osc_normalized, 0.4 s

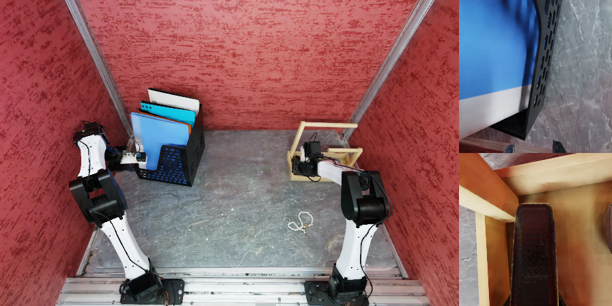R 502 -267 28, 54 8 -84, -11 -98 -16, 24. L 432 463 131, 26 -26 -93, -96 -1 -26, 28. Camera -110 66 895, 63 -1 -78, 0 -100 2

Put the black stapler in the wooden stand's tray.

[0.007, -0.001, -0.030, 0.001, -0.003, -0.001, 1.00, 0.000, 0.000, 0.000, 0.000, 0.000, 0.000, 0.41]
